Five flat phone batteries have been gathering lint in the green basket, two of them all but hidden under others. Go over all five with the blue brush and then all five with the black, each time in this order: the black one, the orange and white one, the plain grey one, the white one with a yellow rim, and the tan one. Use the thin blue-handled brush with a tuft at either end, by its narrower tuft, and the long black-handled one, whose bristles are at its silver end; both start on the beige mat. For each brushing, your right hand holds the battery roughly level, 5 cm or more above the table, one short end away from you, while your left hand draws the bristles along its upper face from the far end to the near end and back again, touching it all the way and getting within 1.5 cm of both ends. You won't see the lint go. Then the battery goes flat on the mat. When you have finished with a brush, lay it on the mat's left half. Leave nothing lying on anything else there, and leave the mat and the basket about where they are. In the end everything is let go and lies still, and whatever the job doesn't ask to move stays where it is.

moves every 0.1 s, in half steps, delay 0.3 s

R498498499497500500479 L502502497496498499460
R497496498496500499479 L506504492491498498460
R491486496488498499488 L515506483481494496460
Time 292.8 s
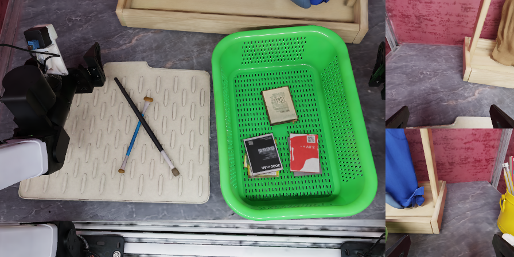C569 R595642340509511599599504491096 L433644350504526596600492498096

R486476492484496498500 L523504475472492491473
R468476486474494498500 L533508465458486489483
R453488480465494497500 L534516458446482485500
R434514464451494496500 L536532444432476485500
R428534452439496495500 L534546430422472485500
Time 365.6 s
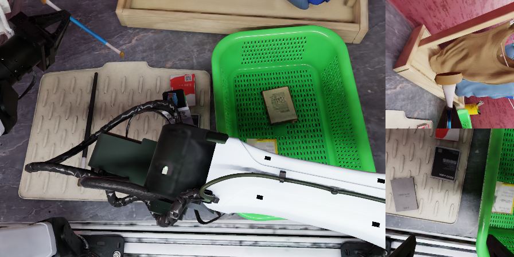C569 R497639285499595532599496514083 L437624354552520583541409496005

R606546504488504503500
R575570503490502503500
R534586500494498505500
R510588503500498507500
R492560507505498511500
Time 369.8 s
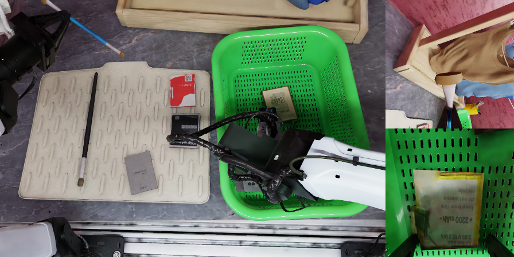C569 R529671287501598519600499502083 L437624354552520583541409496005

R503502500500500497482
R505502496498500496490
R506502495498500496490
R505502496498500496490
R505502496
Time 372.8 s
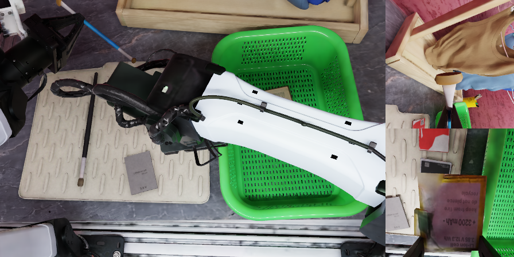C569 R496644299503598518599495512061 L447624350560520578540409493005

R490480497501496506490 L574520457497522500495
R490480497501496506490 L552524466498514499495
R491482498501496506490 L528524479500508500495
R495488496 L517524487
R500492497 L506520495
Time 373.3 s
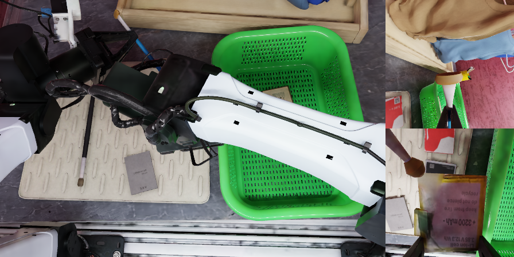C569 R494644299501598519599496512061 L471625340577520561537409483005

R500492497 L505520494
R500494497 L502514494
R500494497 L502510497
R500494497 L502506497
R501494498 L501508496
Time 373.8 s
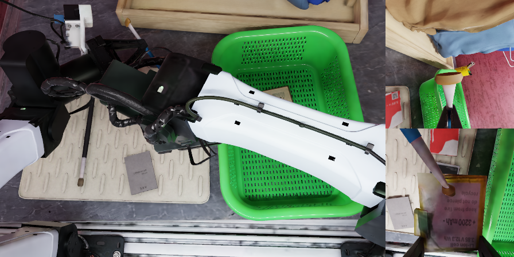C569 R493643299500598520599497514061 L474628338579520558537409482005

R501494498 L501506496
R500496500 L501508496
R500496500 L501506496
R500496500
R502496501
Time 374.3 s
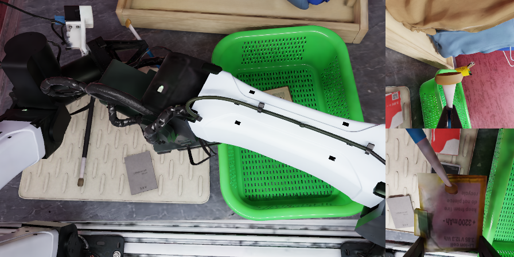C569 R493643299499598519599498514061 L474628338578520559537409482005

R502496501
R501496498
hold
hold
hold
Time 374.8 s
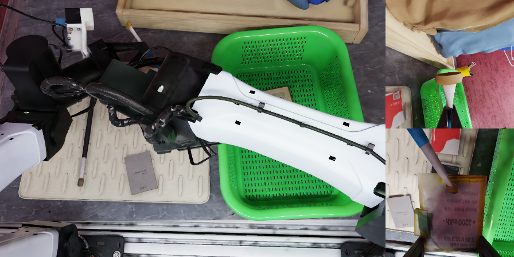C569 R493643299499598519599498514061 L474629338578520559537409482005

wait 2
L504504501
L506508502
L508506503
L506506505
L505508506
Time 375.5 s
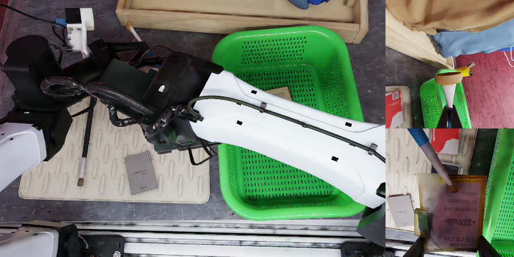C569 R493642299499598519599498514061 L474629337578520559537409482005

L502508507
L500508507
L500506507
L500506507
L500506507
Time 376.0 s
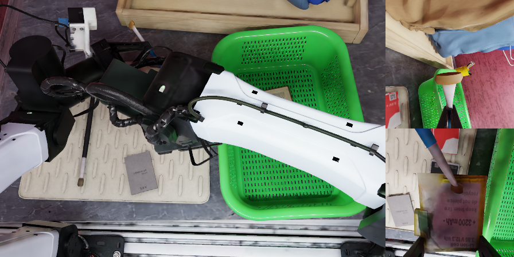C569 R494642299499598519599498514061 L476629337578519559537409481005

L499506504
L499502504
hold
hold
hold
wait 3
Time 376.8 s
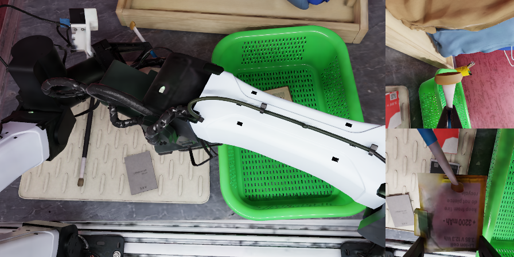C569 R494642299500598519599498514061 L476629338579520559536409482005

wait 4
L502506491
L503510482
L506510465
L507508446
R499498504 L511508434
R499498504 L511510431
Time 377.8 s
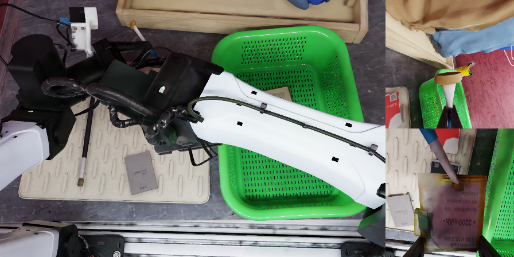C569 R494642298499598519599498514061 L476629338578519559537409481005

R501498506 L511510438
R501498506 L507510446494500498495
R502498504 L505512456493500500495
L504512464493500500495
L503514472491500498495
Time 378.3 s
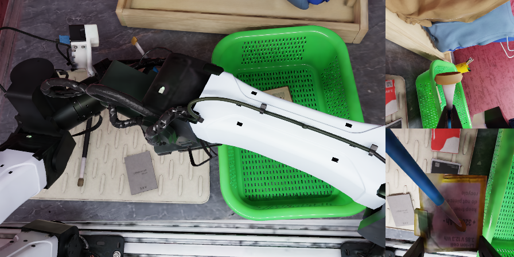C569 R493642298499598519599498514061 L478628328578518560538410479005

L502514477492500497495
L500514483494500498495
L502514484494500498495
L502514484494500498495
L502514484494502498495
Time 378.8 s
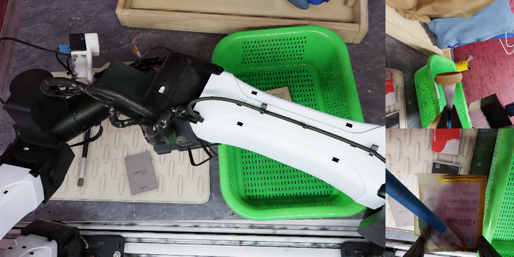C569 R493642299499598520599498514061 L478628324578519560538410479005

L501514486492502497495
L501514488494502498495
L502512491
L503510492
L502508494
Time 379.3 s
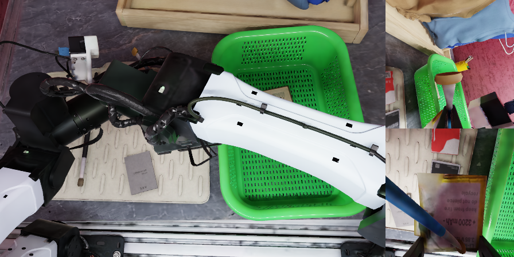C569 R493642299499598519599498514061 L478628323578519560537409480005

L504508495
L504508495
L502508497
L502506497
L502508497
L502506497
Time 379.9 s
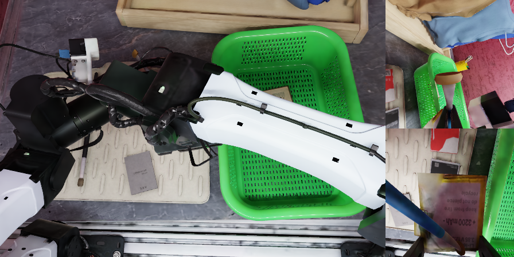C569 R494642298499598519599498514061 L478628322578519560537409481005

L501506498
L501506498
L501506496
L501504496
L500504493
L500504493
L500504493
L500504497
L500506497
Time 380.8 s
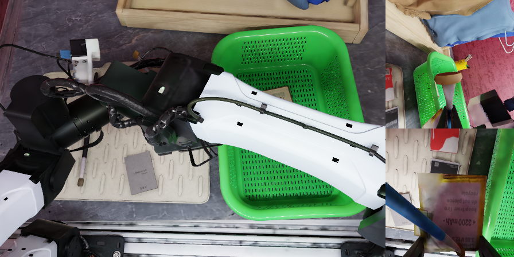C569 R494642298499598519599498515061 L479628321578519559537409480005

L498506499
L498506499
L498504499
L498504499
L500504500
L500504500
L499504502
L499504502
